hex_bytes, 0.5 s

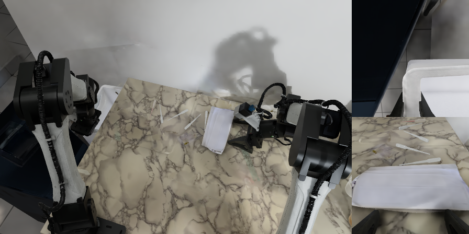R 192 746 482, -81 53 27, 32 0 95, 86. L -324 829 536, -23 97 9, 30 -2 95, 16. Camera 759, 0 81 59, 100 0 0

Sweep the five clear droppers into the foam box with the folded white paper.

9A27CEA507FC812801190800800800800800800FB6
